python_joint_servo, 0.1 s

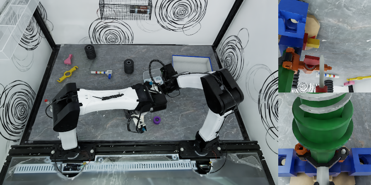R joints 24 101 52 -21 -53 -66, 255 -44 83, -13 81 -57, 99 16 0, 12. L joints -74 103 83 -76 -31 80, 173 34 147, 46 24 -85, -44 90 1, 11. Camera -196 20 860, 53 -4 -85, -3 -100 3
right.servo_j([0.417, 1.767, 0.910, -0.366, -0.930, -1.148])
right.gripper.move(0.012)
left.servo_j([-1.283, 1.804, 1.444, -1.319, -0.545, 1.392])
left.gripper.move(0.011)

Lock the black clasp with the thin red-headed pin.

right.gripper.move(0.000)
left.servo_j([-1.366, 1.856, 1.467, -1.307, -0.796, 1.401])
left.gripper.move(0.000)
